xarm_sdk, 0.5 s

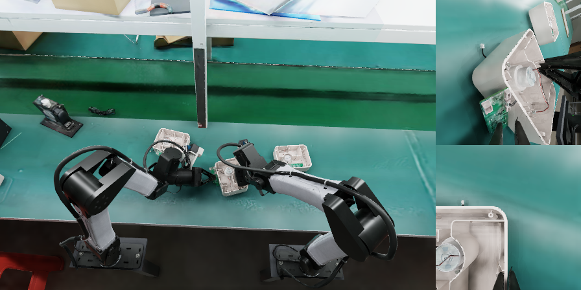R 288 -111 48, 47 14 -87, 30 -96 0, 3. L 267 7 37, 21 -87 -44, -33 -49 81, 9. Camera -100 -19 884, 51 1 -86, 4 -100 1
right.set_servo_cartesian([287.6, -110.6, 47.6, 179.8, -29.2, 17.3])
right.set_gripper_position(28)
left.set_servo_cartesian([267.0, 6.5, 37.3, 118.7, -22.8, 1.8])
left.set_gripper_position(86)

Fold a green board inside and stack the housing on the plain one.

right.set_servo_cartesian([288.0, -110.2, 47.5, 179.8, -29.2, 17.3])
right.set_gripper_position(0)
left.set_servo_cartesian([268.0, 5.4, 40.5, 120.7, -20.5, 1.8])
left.set_gripper_position(0)
